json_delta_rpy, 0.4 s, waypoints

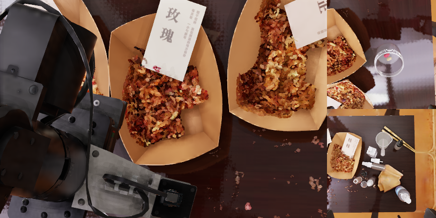R 273 -272 319, 47 1 -88, 1 -100 -1, 92. L 236 166 136, 1 0 -100, -97 23 -1, 91. Camera 173 -61 752, 20 25 -95, 5 -97 -25

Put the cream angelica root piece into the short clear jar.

{"right": {"position": {"x": 0.0, "y": 0.0, "z": 0.2}}, "left": {"position": {"x": -10.1, "y": 2.8, "z": 15.8}, "rotation": {"roll": 0.3, "pitch": 1.1, "yaw": 0.0}, "grip": 1.00}}
